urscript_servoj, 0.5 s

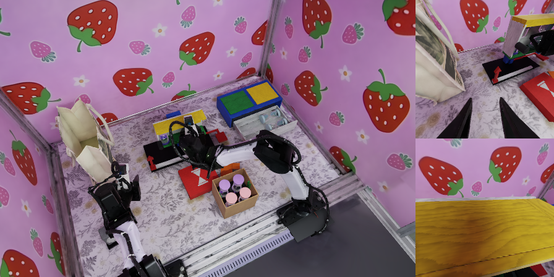R joints 47 120 77 22 58 15, 466 -24 167, 96 -23 -18, -22 -97 5, 42. L joints 8 65 31 5 30 16, 345 268 163, 82 -39 -42, -43 -90 0, 45. Camera -185 196 1096, 50 -24 -83, -43 -90 -1
servoj([0.8127, 2.0914, 1.3444, 0.3895, 1.0121, 0.2553]) # right
rq_move(141) # right
servoj([0.1392, 1.1338, 0.5353, 0.0893, 0.5247, 0.2728]) # left
rq_move(133) # left

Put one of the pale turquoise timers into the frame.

servoj([0.9121, 2.0582, 1.2965, 0.3895, 0.9458, 0.2914]) # right
rq_move(145) # right
rq_move(130) # left
